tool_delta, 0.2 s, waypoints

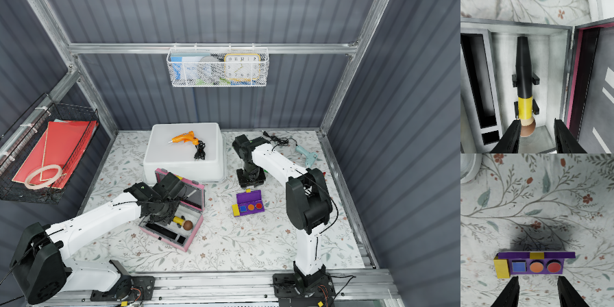R 73 769 469, 0 100 4, 98 -1 18, 38. L -228 767 359, -1 95 31, 39 -28 88, 34. Camera 867, -1 77 64, 100 1 0

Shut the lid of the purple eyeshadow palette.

R502499512501500499501 L500500500500500500499
